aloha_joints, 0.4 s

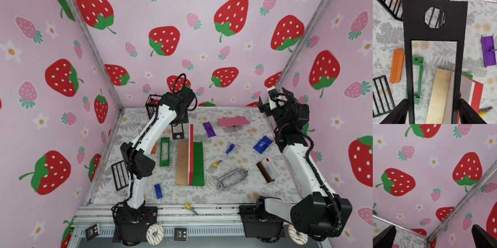R joints -7 69 60 14 -8 -34, 419 -334 423, 100 1 10, -5 -82 57, 92. L joints -34 116 132 -86 -19 -38, 395 109 270, 45 10 -89, 14 -99 -3, 60. Camera -117 65 878, 62 -1 -78, -1 -100 0
[-0.594, 2.030, 2.312, -1.499, -0.340, -0.664, 0.65, -0.128, 1.204, 1.055, 0.245, -0.136, -0.591, 1.00]

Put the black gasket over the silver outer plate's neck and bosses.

[-0.725, 2.021, 2.378, -1.492, -0.386, -0.609, 0.21, -0.128, 1.204, 1.055, 0.245, -0.136, -0.591, 1.00]
